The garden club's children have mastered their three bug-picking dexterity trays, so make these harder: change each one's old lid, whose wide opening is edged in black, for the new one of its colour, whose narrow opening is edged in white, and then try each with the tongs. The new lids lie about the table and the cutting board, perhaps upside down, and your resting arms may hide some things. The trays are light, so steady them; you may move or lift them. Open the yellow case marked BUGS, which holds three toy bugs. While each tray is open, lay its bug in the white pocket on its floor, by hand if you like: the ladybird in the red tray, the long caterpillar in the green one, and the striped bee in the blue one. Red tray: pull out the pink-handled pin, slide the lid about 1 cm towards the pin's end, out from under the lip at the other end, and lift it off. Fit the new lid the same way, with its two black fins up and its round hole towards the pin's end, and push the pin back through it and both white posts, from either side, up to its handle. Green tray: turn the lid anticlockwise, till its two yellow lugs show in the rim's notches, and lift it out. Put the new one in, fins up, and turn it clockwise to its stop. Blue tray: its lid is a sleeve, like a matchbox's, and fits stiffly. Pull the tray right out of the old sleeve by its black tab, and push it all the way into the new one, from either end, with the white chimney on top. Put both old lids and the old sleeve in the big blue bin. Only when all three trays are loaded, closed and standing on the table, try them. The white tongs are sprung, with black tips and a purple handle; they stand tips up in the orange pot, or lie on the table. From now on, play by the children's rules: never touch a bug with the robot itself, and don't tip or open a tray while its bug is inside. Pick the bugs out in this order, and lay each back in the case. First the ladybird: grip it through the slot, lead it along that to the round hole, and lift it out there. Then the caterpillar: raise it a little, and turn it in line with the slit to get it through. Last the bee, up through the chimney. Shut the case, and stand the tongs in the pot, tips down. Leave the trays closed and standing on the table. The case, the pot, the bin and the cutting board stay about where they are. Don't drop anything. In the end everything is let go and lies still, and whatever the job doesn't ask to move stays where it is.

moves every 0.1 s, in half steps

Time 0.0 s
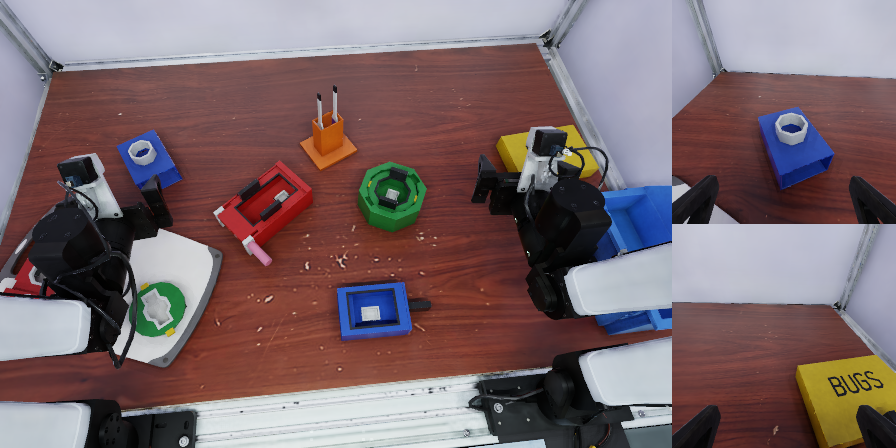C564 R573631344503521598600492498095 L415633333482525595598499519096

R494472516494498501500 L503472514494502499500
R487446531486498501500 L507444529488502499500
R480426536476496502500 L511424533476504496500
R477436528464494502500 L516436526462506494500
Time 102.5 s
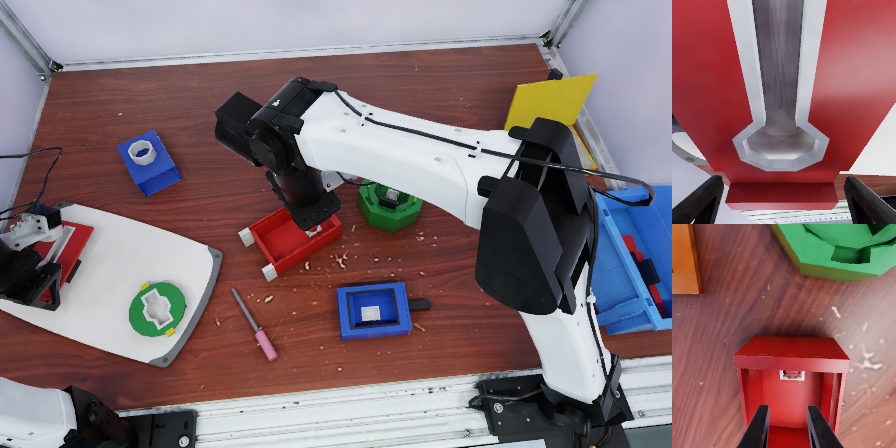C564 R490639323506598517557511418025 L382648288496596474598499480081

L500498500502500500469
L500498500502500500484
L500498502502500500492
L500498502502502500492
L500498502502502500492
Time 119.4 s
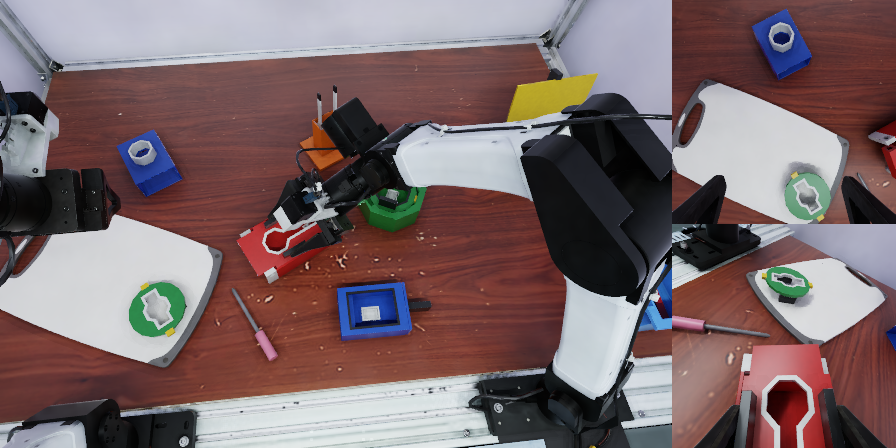C564 R479638310421548462446474580063 L419609308496588547599499511085

R511506495479500486490
R509506495479500486490
R509506495479500486490
R509506493479500488490
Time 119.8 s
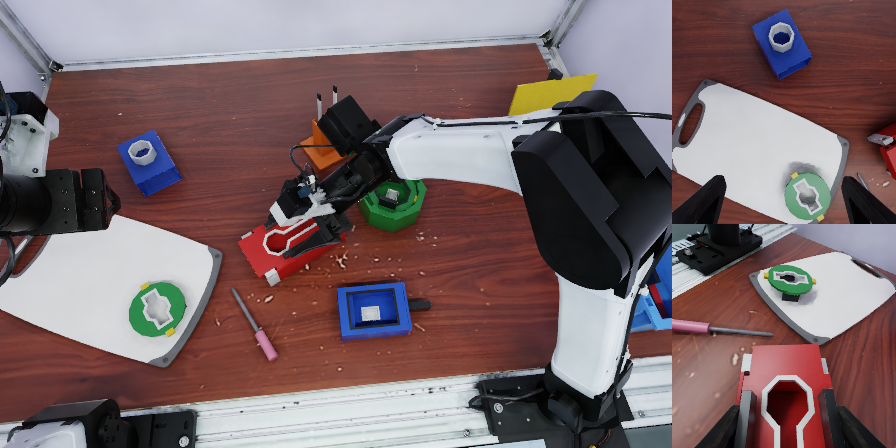C564 R479639310423549459445482582063 L419609308496588547599499511085

R509506493479500488490
R509506493477500486490
R509506493477500486490
R509506495477500486490
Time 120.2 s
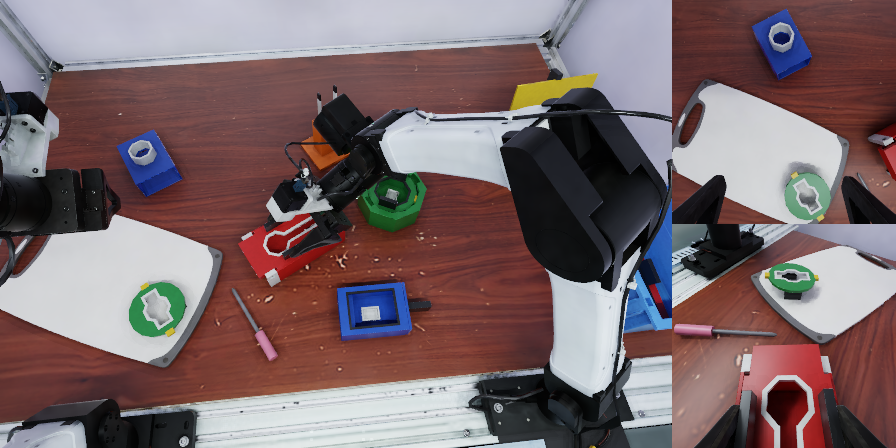C564 R479640311425549456444490583063 L419609308496588547599499511085

R509506495477500486490
R502504500483500490490
R497504508487500493490
R497502508492500495490
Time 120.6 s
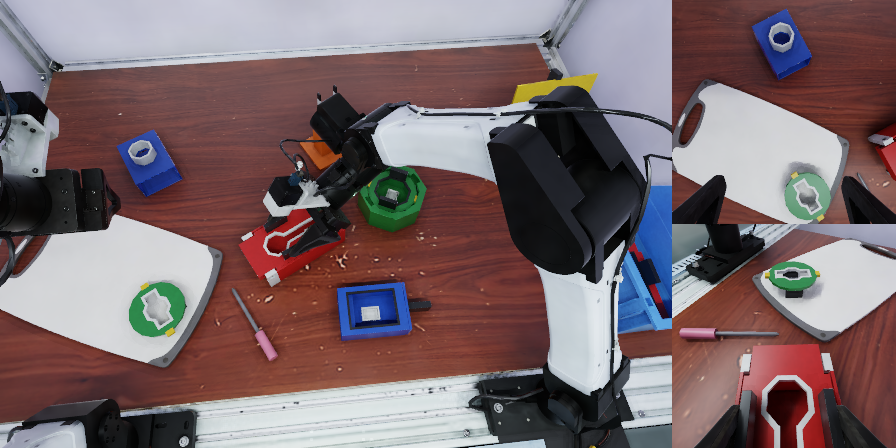C564 R479640311427549452444498583063 L419609308496588547599499511085

R499500508
R502500504
R502498504
R502500504
R502500504
R502498504
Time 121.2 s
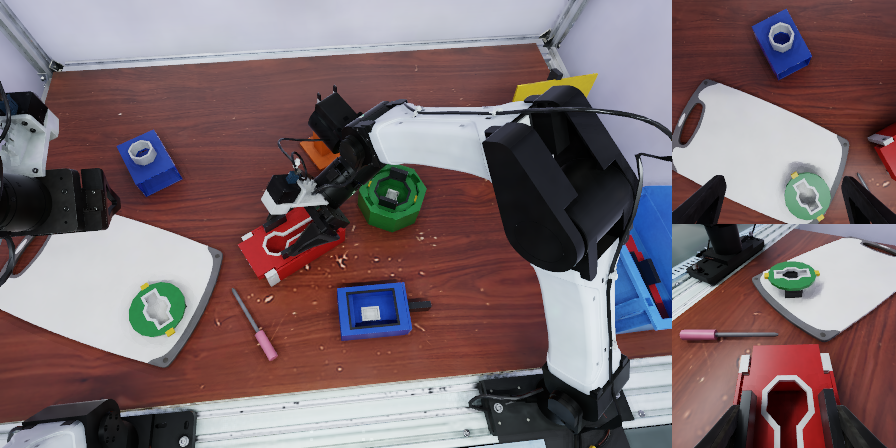C564 R478641311428549452444500583063 L419609308496588547599499511085

hold
hold
hold
hold
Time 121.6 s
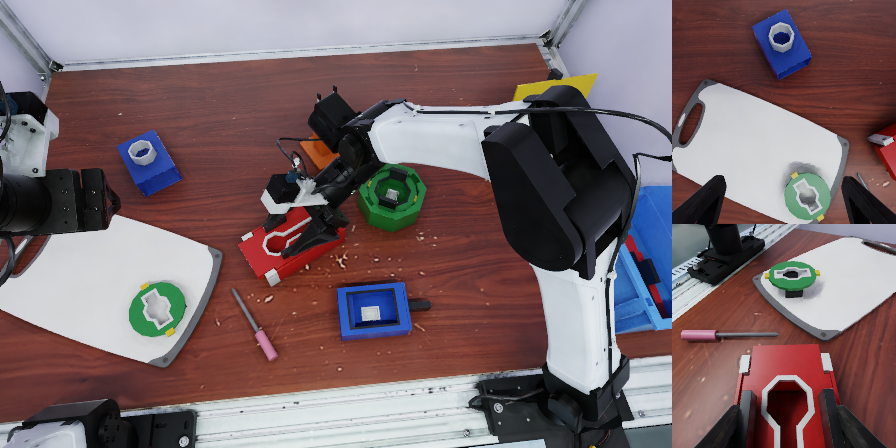C564 R478640311428549451444501583063 L419609308496588547599499511085

R500500502500500500528
R500500502500500502528
R500500502500500502519
hold
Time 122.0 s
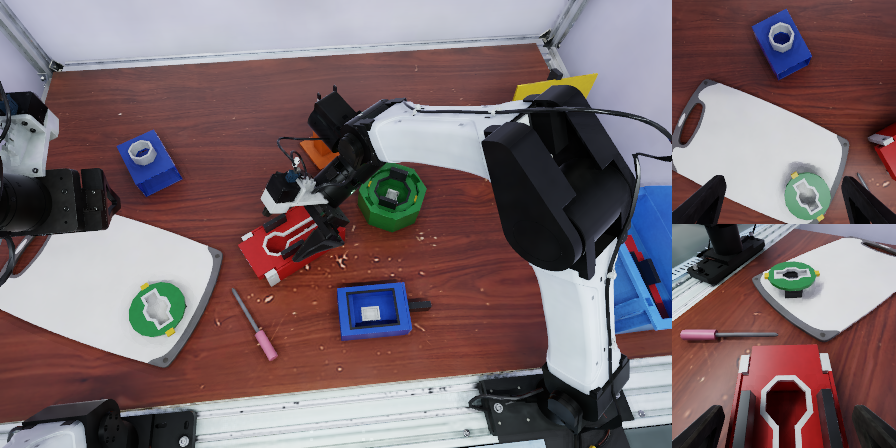C564 R478640311428549451444500583089 L419609308496588547599499511085

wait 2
R483500486
R465500472500498500500
R451500463
R446502455
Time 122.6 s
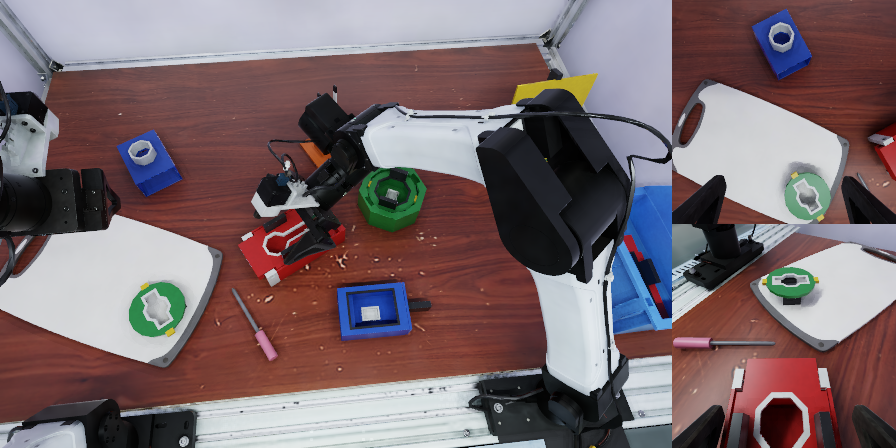C564 R474640309428549451443499582089 L419609308496588547599499511085

R448504457
R451506463
R455506469
R459504472
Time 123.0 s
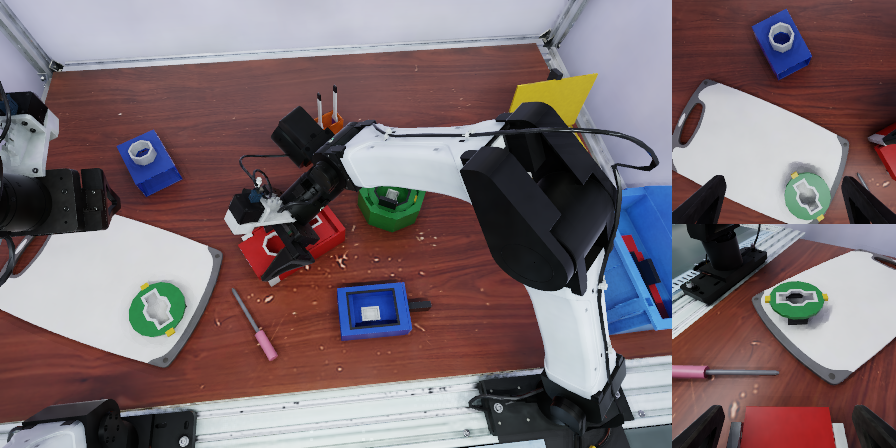C564 R466640303429548449442500582089 L419609308496588547599499511085

R466506477
R477508486500504498500
R483510488
R485510488
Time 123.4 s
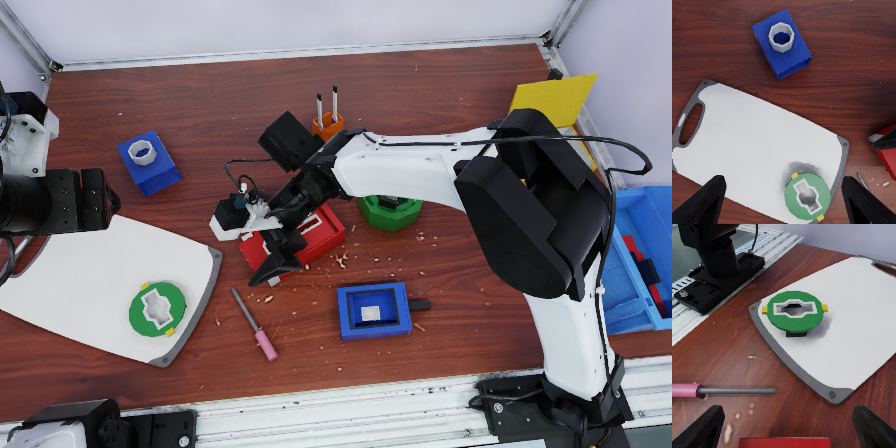C564 R462639301428548450443499582089 L419609308496588547599499511085

R483512484
R482512482
R482512482
R483512484
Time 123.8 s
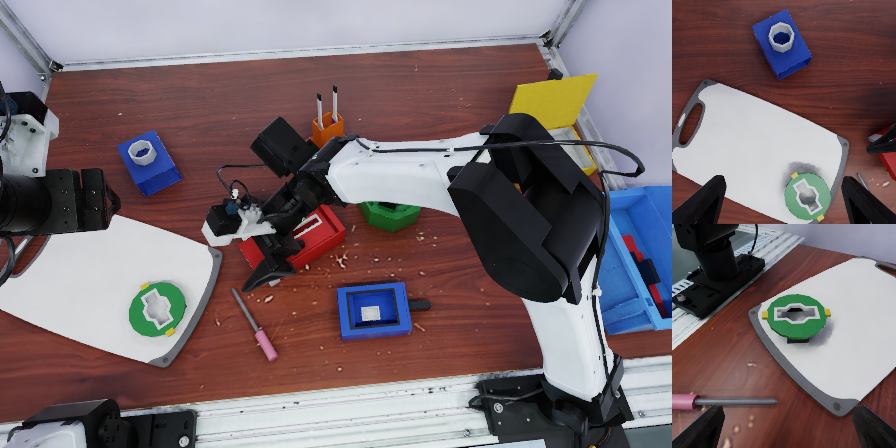C564 R460639299428548450443500582089 L419609308496588547599499511085

R487510489
R491508493
R494508495
R496508496
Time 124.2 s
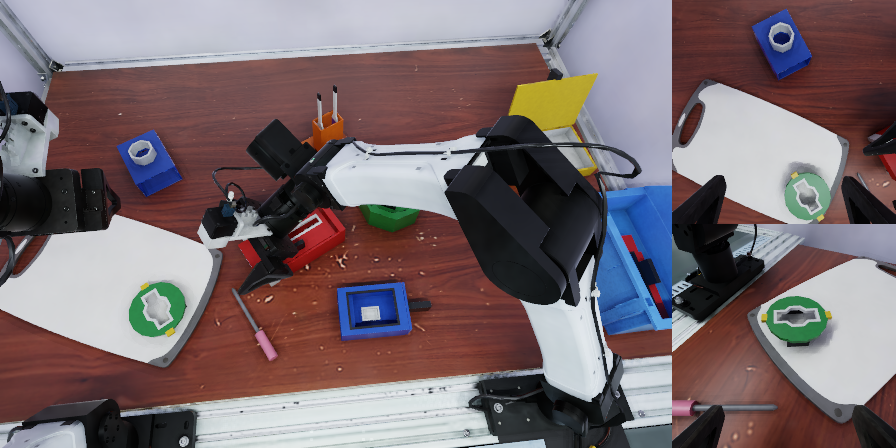C564 R459639298428548450443500582089 L419609308496588547599499511085

R496508496
R496508496
R496508496
R498508496
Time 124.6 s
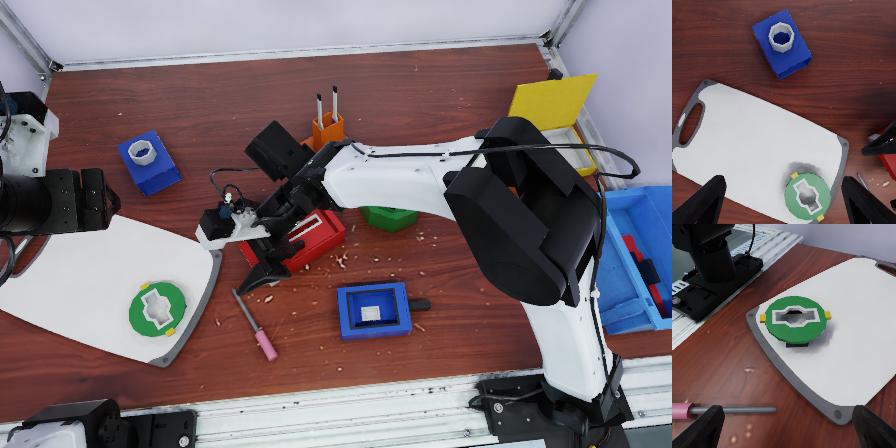C564 R458640298428549451443499582089 L419609308496588547599499511085

R500506498
hold
hold
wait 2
R513496507512500483492
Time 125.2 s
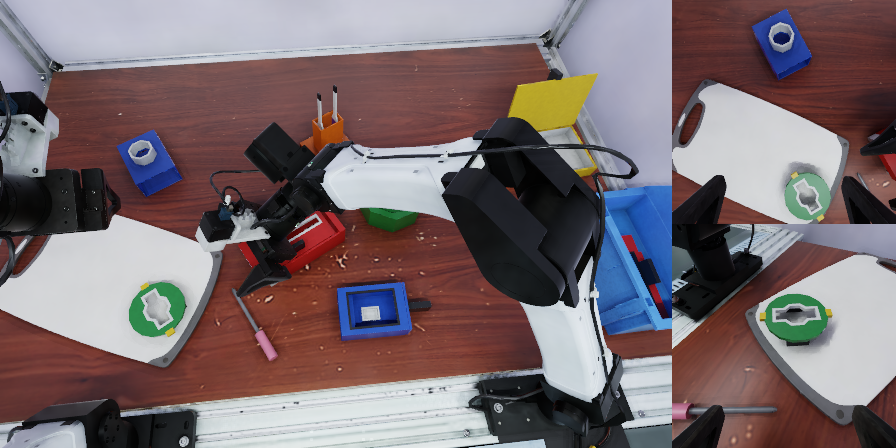C564 R459641298428550451444500583088 L419609308496588547599499511085

R525492514523500466492
R536486524535500451486
R544480526542500444490
R552492523542498440485
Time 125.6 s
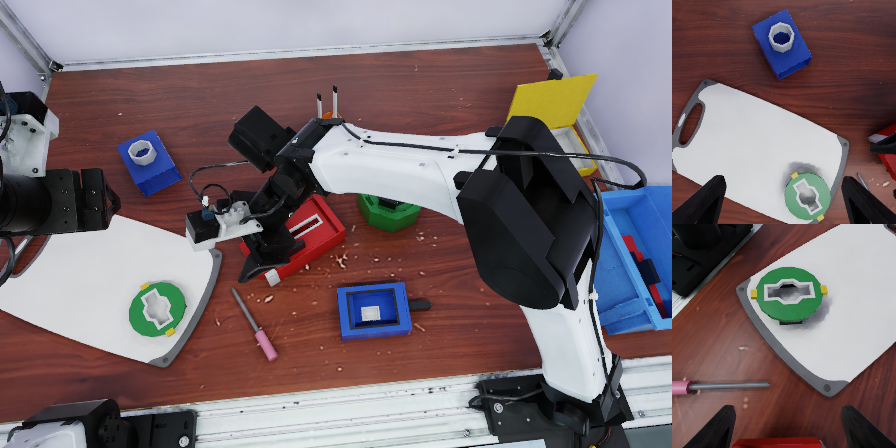C564 R461639301440570461444498583071 L419609308496588547599499511085

R560506520540498438490
R562518520538500437486
R564530522536500437490
R553526517525500452495
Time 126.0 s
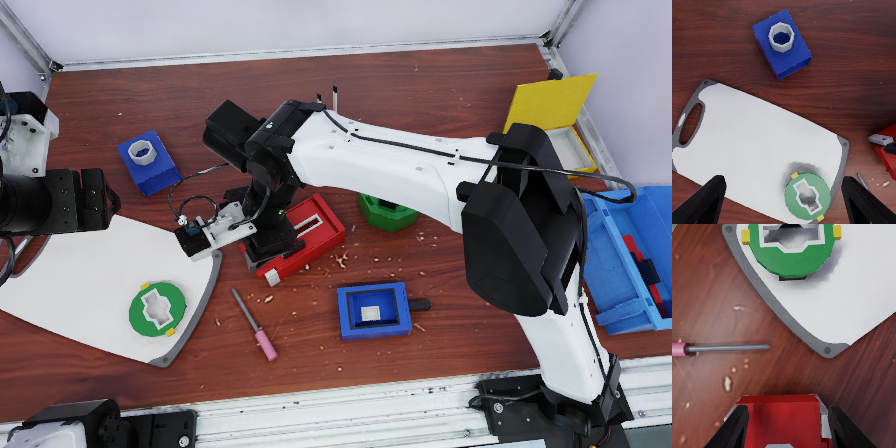C564 R466641304461589476444498583055 L419609308496588547599499511085

R539514514515500469500
R527500509508498483500
R515492508505498492500
R512492505505498494500
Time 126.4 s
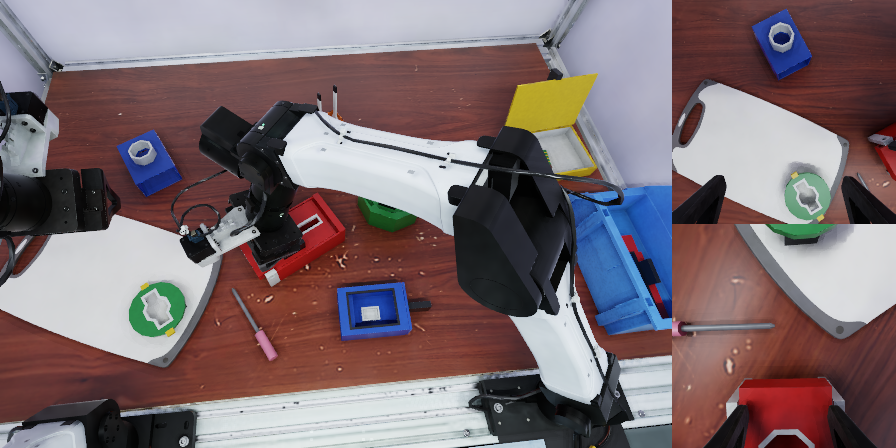C564 R469643305470593480444499583054 L419609308496588547599499511085

R508492505
R506492503
R502492502
R500492502
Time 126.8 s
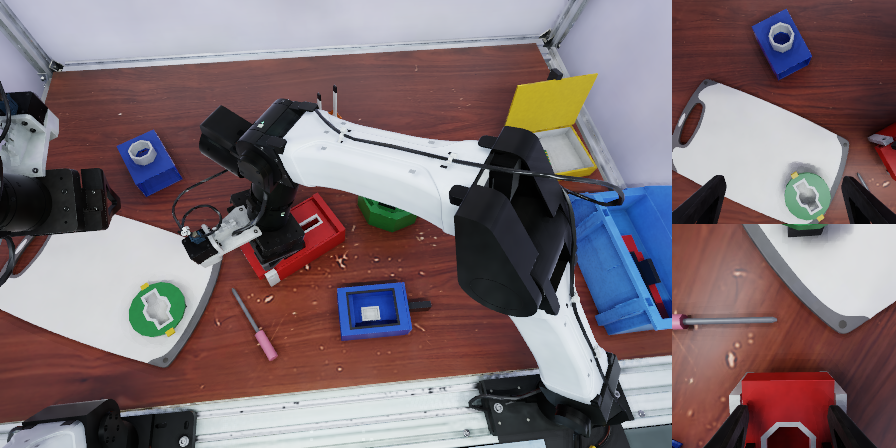C564 R470642305472594481443500582054 L419609308496588547599499511085

R498494502
R498496502
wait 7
R507498507
R515496512498502502500
R517496512
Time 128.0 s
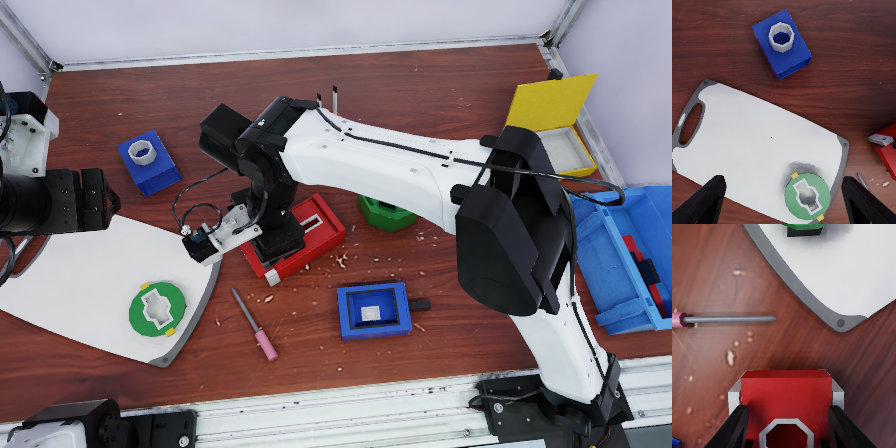C564 R471642306471594481443499582054 L419609308496588547599499511085

R519498512
R519498508
R520498502
R524496504
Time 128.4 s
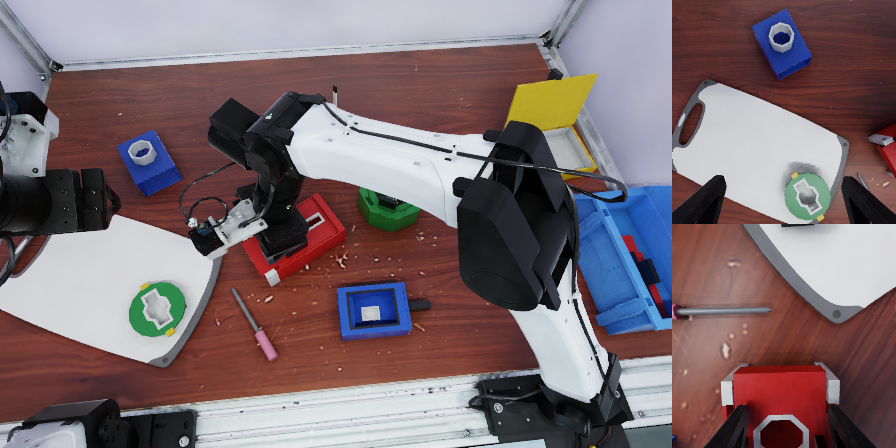C564 R472643308471594480444500583054 L419609308496588547599499511085

R527496507
R525494509
R522492506
R518494504
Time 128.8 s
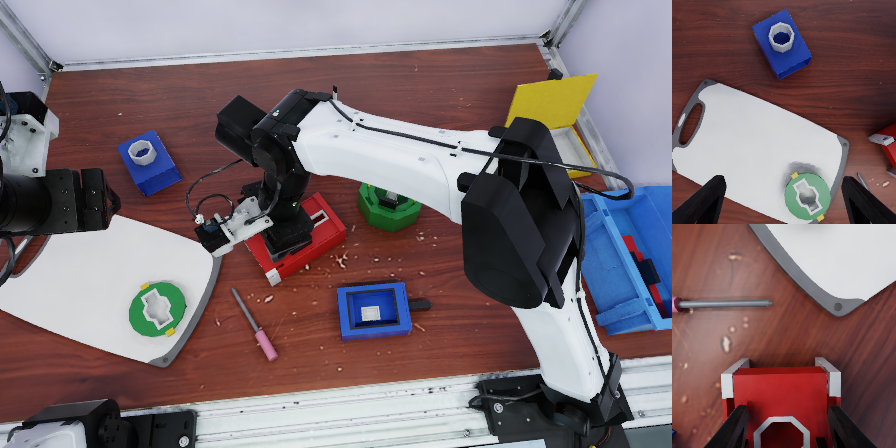C564 R473643309470593480443500582054 L419609308496588547599499511085

R516494502
R516494502
R516494502
R516494502
R516494502
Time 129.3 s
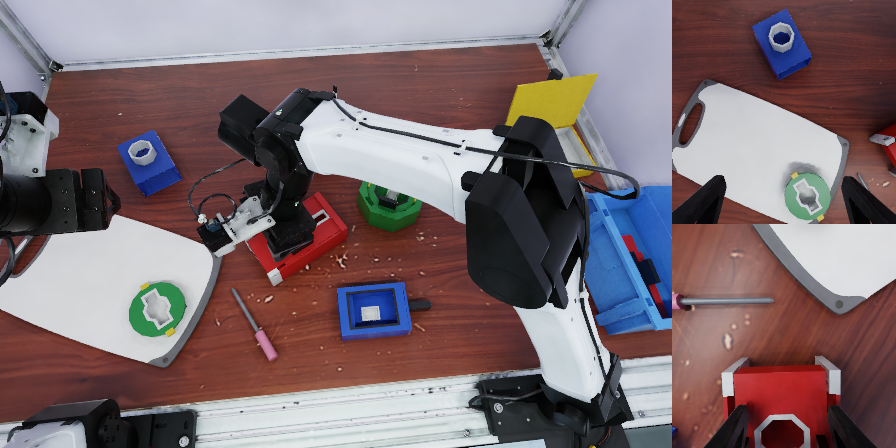C564 R474642309470593480443500582054 L419609308496588547599499511085

R510496501
R506498499
hold
hold
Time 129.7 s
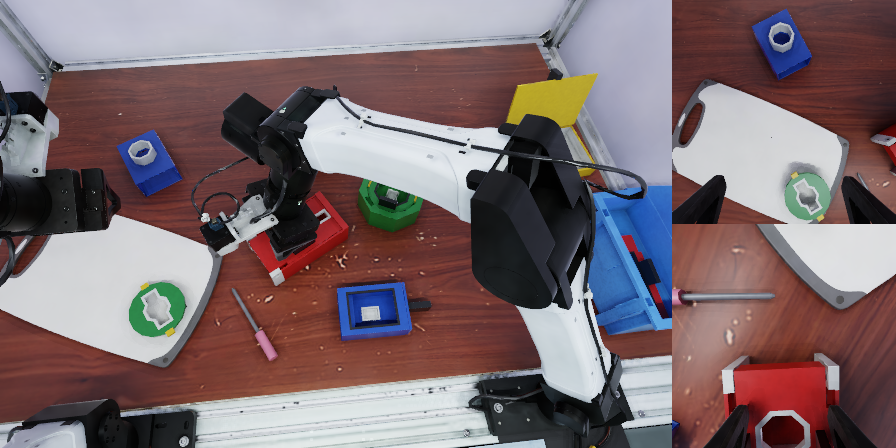C564 R475642309470593480443500582054 L419609308496588547599499511085

hold
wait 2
R501486492500496500500
R499472486500492500500
R497452486500492500500
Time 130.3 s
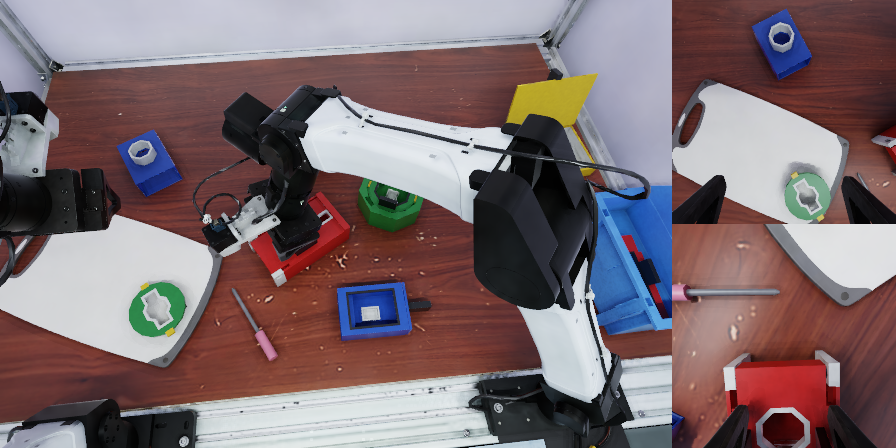C564 R477641309472594480443501582054 L419609308496588547599499511085

R493434491
R487438489502504502500
R486454481502510498500
R482478456507532493500
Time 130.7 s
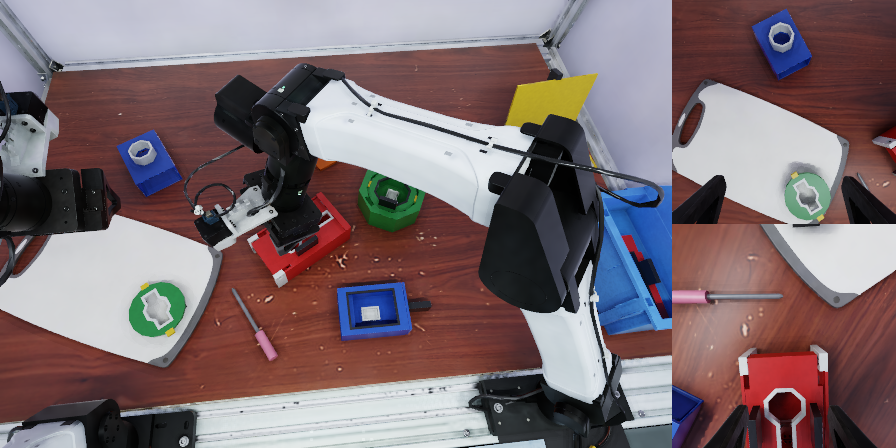C564 R477634307474595482444500583054 L419609308496588547599499511085

R472492441511552489500
R467500428517574494491
R462504432520590500491
R464508440523602510491
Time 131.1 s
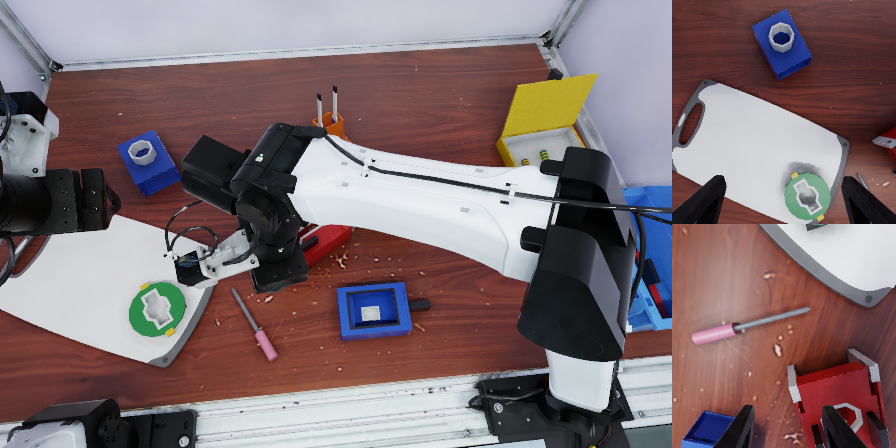C564 R476635292480598495469498595045 L419609308496588547599499511085

R463506450524610520500
R462504454523610534494
R462498456522610544500
R466494458517608556494
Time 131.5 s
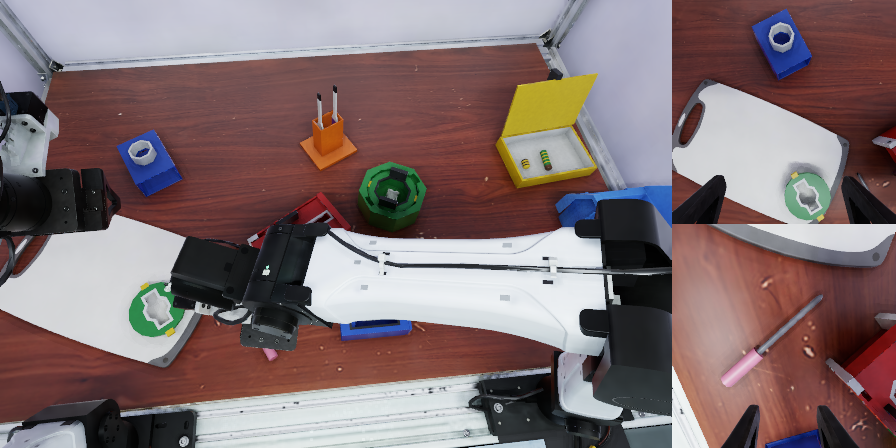C564 R477639280478596517515486598038 L419609308496588547599499511085

R466490460514606566495
R471490463509602573495
R473486465504598577500
R472484475501586576500
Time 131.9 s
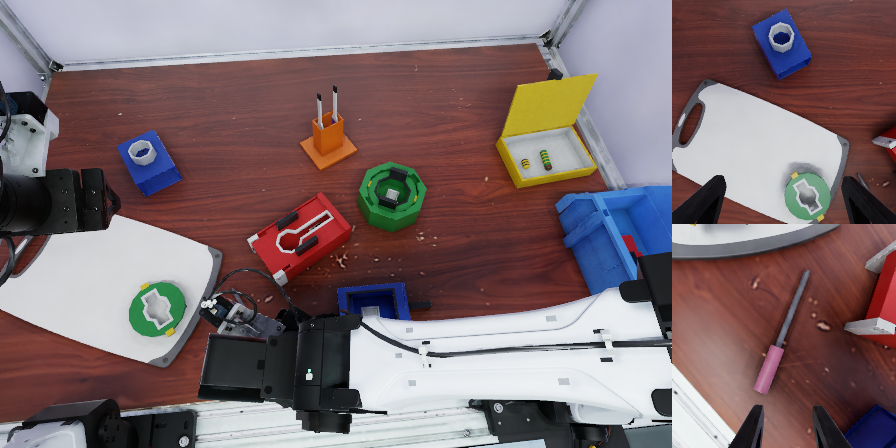C564 R479642271468588535557488581033 L419609308496588547599499511085

R472484483499574572500
R469488493498558564500
R468490499499546554500
R466486503500532542500
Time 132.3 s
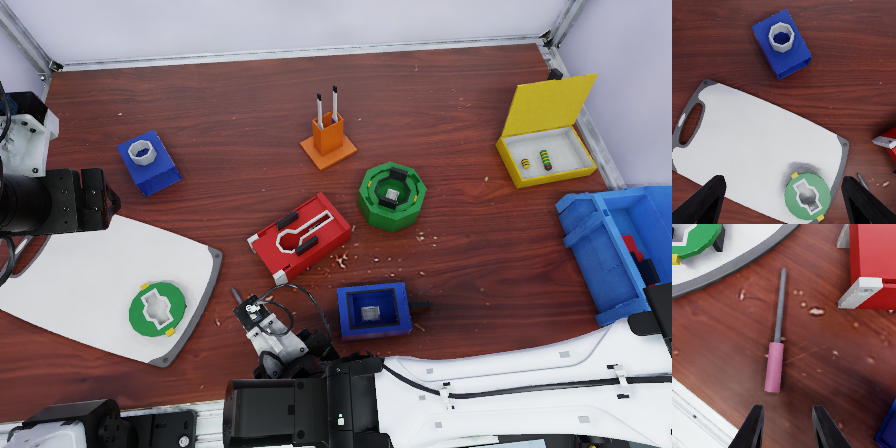C564 R480644269461581544577502564033 L419609308496588547599499511085

R465480505501520532500
R466478503502512524500
R472482501502508518500
R476486500502506516500
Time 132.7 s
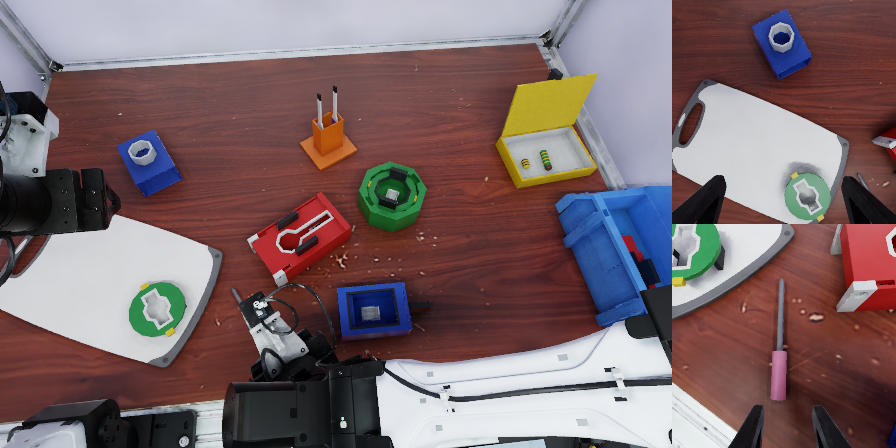C564 R479643269458578546580508559033 L419609308496588547599499511085

R476486500503504514500
R480488500501502512500
R488494501501502506500
R492498499
